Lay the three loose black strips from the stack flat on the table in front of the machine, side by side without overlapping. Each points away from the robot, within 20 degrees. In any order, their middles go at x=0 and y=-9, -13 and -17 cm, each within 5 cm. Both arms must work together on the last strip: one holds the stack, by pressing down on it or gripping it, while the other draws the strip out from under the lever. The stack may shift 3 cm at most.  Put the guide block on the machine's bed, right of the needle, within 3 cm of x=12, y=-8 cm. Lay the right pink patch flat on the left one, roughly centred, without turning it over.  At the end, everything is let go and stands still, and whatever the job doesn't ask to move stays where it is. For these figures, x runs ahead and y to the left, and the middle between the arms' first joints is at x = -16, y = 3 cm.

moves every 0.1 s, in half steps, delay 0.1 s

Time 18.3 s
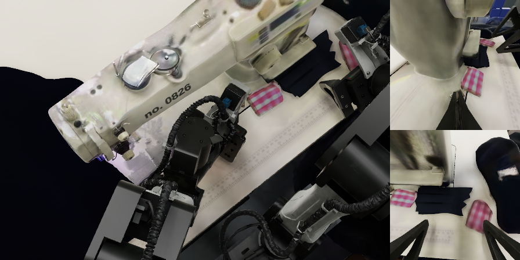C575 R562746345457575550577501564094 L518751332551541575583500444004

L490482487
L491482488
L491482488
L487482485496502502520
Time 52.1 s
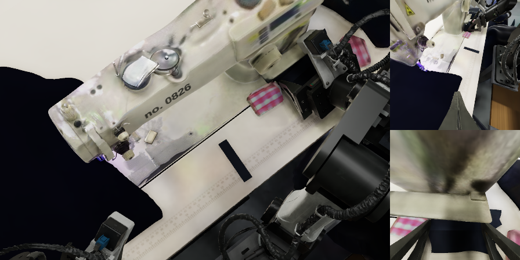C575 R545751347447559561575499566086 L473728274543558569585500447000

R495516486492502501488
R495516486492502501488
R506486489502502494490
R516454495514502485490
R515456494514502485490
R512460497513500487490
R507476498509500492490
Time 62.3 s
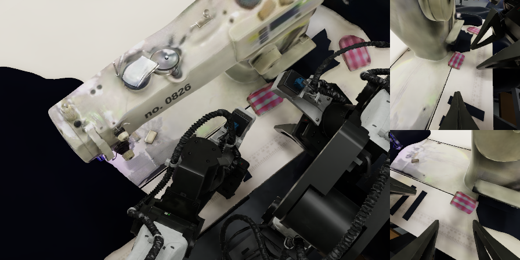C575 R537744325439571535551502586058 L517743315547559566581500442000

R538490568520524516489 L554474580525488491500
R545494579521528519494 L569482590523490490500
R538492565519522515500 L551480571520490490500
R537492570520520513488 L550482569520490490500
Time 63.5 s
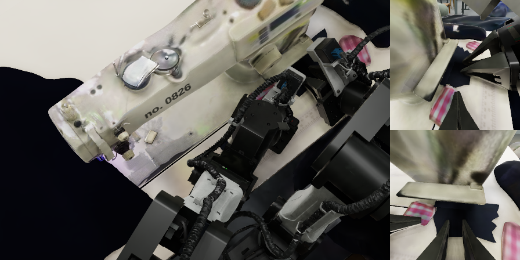C575 R547749344442556560572501569023 L537748334546552572583504444000

R516484545518504509500 L522488537513492493500
R512486543517502508500 L521488534512492494500
R511488541515502510500 L521490532512494494500
R509488537515502510500 L518490532512494494500
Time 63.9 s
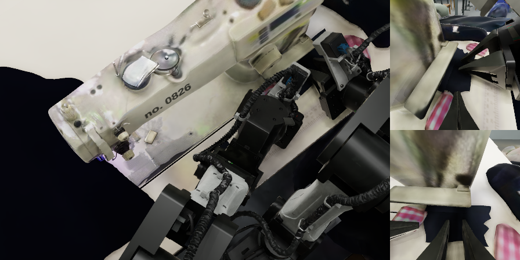C575 R549750348443552564575501566023 L539749337546551573583504445000

R508486532514500508500 L516488528511494493500
R507484526513498505500 L512488524509494495500
R504484521512498504500 L510486523509494495500
R504486521510498503500 L511488521509494495500
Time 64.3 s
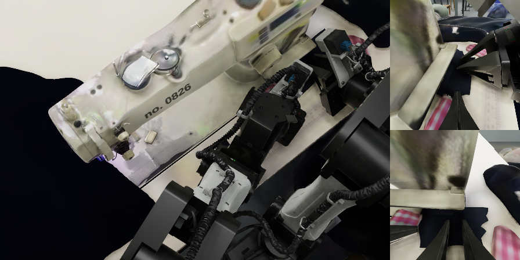C575 R549750349443550565576501565023 L540749338546551573583504445000

R504486518510498503500 L510488520509494495500
R503488515508498503500 L510490520509494495500
R503492510506498502500 L509490517509494495500
R501496506 L505488514508496496500
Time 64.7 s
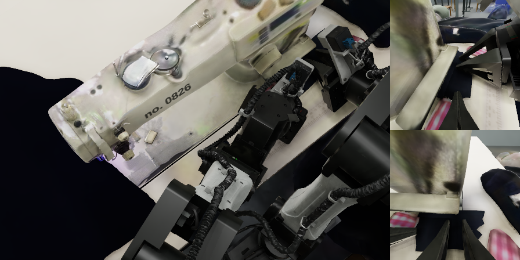C575 R550748352442547567576500565023 L541749339545550574584504446000

L503488510507496498500
L502488507
L502494504
hold
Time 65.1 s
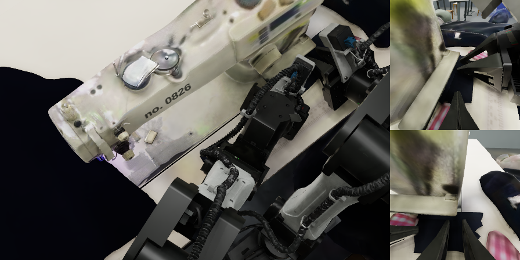C575 R550748352442546567575499566023 L541748341545547576585505447000

hold
L500504497
L500504497
L500504497
L500504497
L500504497
L498504499
L498504499
L498504499
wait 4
R490504503 L499512494497502500500
R479508507 L499522492496502502500
R477510507 L497532490495502503500
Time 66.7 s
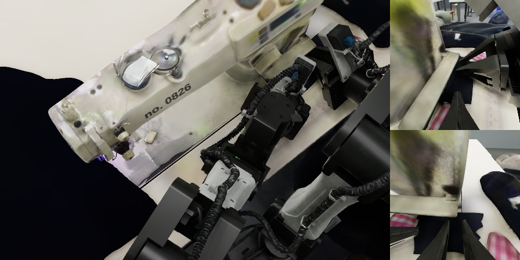C575 R549748353441546567575499566023 L541748341544547576585505448000

R476512502 L497536490493502505500
R487514497494504501500 L497534490495502503500
R492514497496504499500 L496532489493502505500
R498520493496506499500 L496532489493502505500
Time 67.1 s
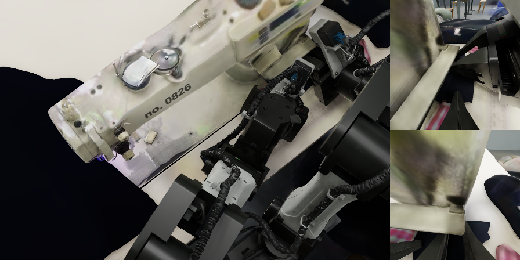C575 R546748354440544566574499567023 L541751341544548576585505448000

R496526489496504499500 L494532488492502507500
R495528486494504498500 L494532488491502505500
R496524489494504498500 L495532486491502505500
R497518490494504498500 L495532486491502505500
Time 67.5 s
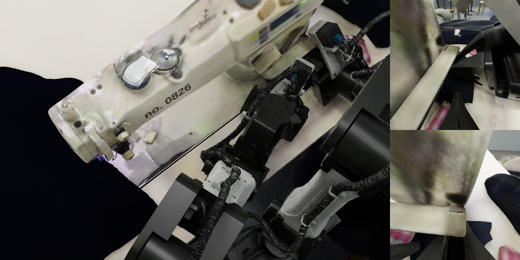C575 R546749354440544567574499567023 L541751341544547576585505448000

R497516490494504498500 L495532486491502505500
R503520490493504499500 L494532488491502505500
R507524491492504501500 L494530488492502507500
R515522494492504501500 L494526488492502507500
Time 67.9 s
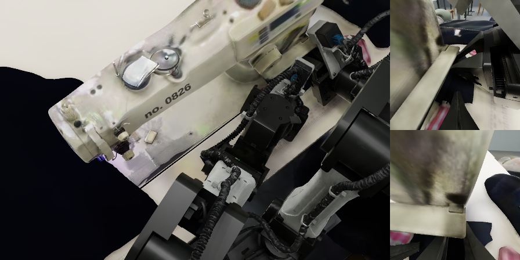C575 R546750355440544567574499567023 L542751341544547576585505448000

R522520497493504499500 L493522489493502505500
R530520498492504497500 L493518489493500505500
R535520497491504495500 L495516491493500505500
R536520496491504495500 L495514491495500503500
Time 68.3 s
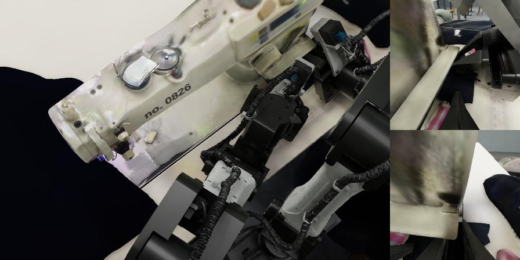C575 R547750356439543567573499568023 L542751341544547576585505448000

R535522491490504497500 L495512491495500503500
R534522489490504497500 L495512491495502503500
R533522487490504497500 L495510491495502503500
R533522487488504499500 L495510491495502503500
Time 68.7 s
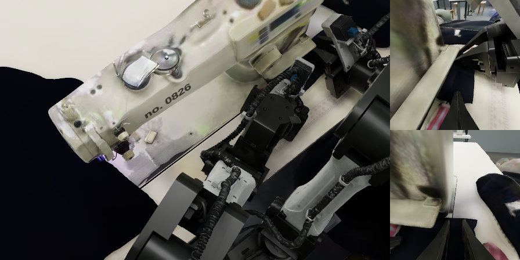C575 R552750358440543567574498568023 L542751341544547576585505448000

R531522486488504499500 L495508491495500503500
R532522485488504499500 L495508491495500503500
R532522485488504499500 L495508491495500503500
R534522483488504499500 L495508491495502503500
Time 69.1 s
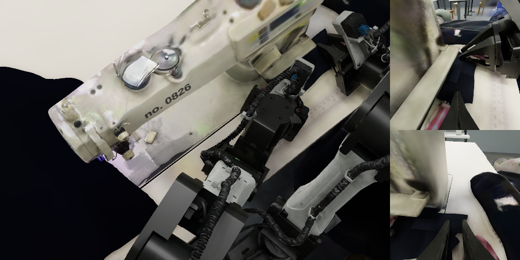C575 R557750360440543568574497567023 L542751341544547576585505448000

R534522483488502499500 L495508491495502503500
R532520482487502500500 L495508491495502503500
R530518481487502500500 L496508492
R519516479489502501500 L496508492
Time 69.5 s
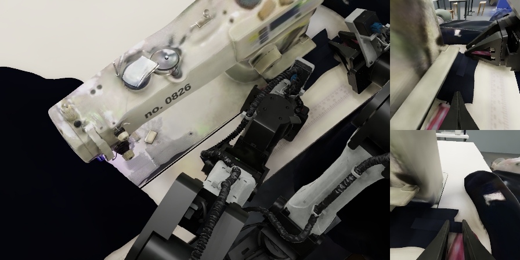C575 R562750361440543568574497567023 L542751341544547576585505448000

R509514479489502501500 L496506492
R502514478489502501500 L496506492
R502514481489504501500 L496506492
R508488486497504495500 L496506492
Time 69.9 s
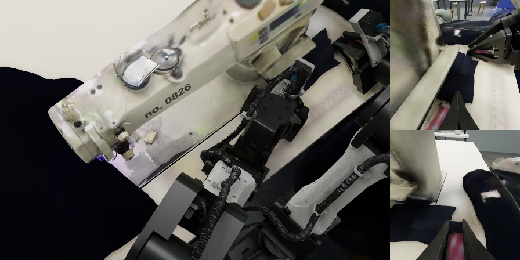C575 R563750360440543568574497567023 L542751341544547576585505448000

R513468490500504490500 L497506495
R513462493501504488500 L497506495
R512464491501504488500 L498506496
R510474490499504492500 L500506497
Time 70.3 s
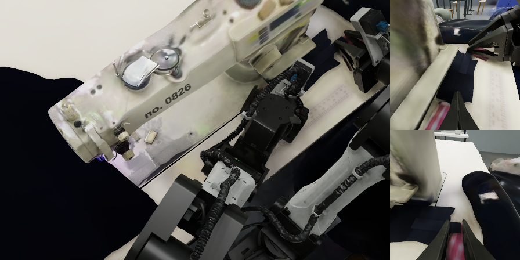C575 R564748360441543568574494567023 L541751340545548576585504447000

R495486481488508493540 L498506499
R483490476481510492540 L498506499
R474488472477512494535 L498506499
R477496474479512494532 L498506499
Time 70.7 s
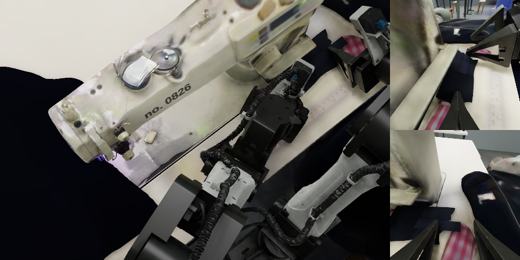C575 R563746359444547568575495566065 L541751340545548575585504447000

R480506480481512495525 L498506499
R488512480484512495509 L498506499
R490510484487510495500 L498506499
R491504485491508493500 L498506499
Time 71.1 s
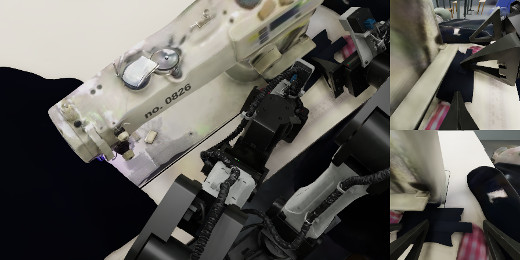C575 R559747357445553565577501564093 L541751340545548575585504447000

R490502487492508491500 L498506499
R494500488493508492500 L498506499
R497498490495506493500 L498506499
R503496492498506493500 L498506499
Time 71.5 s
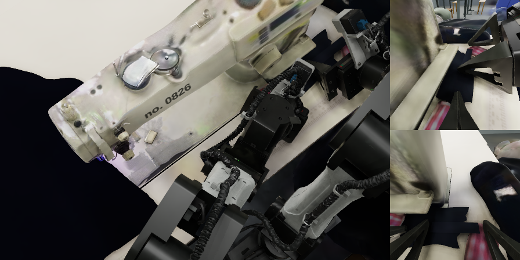C575 R557748356447555564578503562093 L541751340545548575585504447000

R503496492498506493500 L498506499
R502494491499504494500 L498506499
R502494491499504494500 L498506499
R502494494499502494500 L500506497
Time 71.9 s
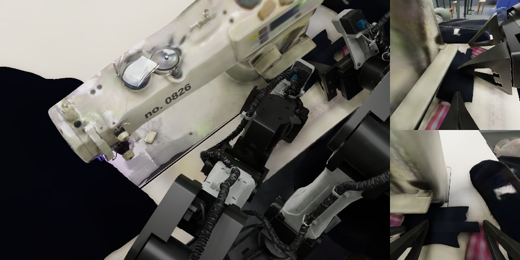C575 R557748355448556564579503561093 L541751340545548575585504447000

R502498497 L500506497
L498506499
L498506499
L498506499
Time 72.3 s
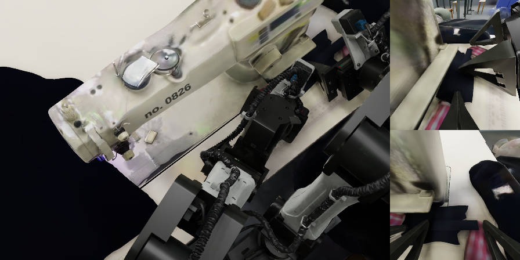C575 R557748355450558565579501561093 L541751340545548575585504447000

L498506499
L498506499
R503498500503500500500 L498506499
R507498501505500497500 L498506499
R506500499 L498506499
R504498501 L498506499
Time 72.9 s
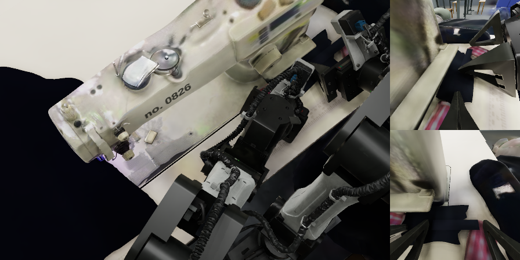C575 R557748355450558565579501561093 L541751340545548575585504447000

R503498502 L498506499
R503496502 L498506499
R504496501 L498506499
R503498500 L498506499
